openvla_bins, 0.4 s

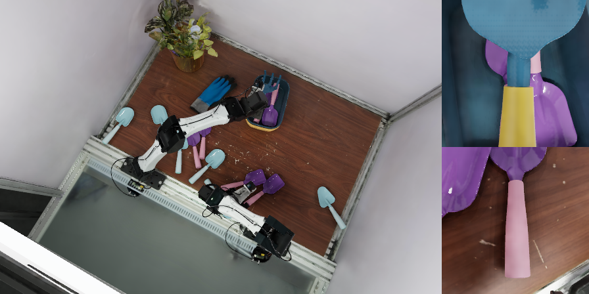R 91 224 1372, 50 5 87, 59 72 -38, 47. L 159 -175 1413, 43 -21 88, 87 35 -34, 22. Camera 1482, 0 -23 -97

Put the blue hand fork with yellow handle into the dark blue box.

128 129 128 127 128 129 131 140 129 126 129 129 123 29
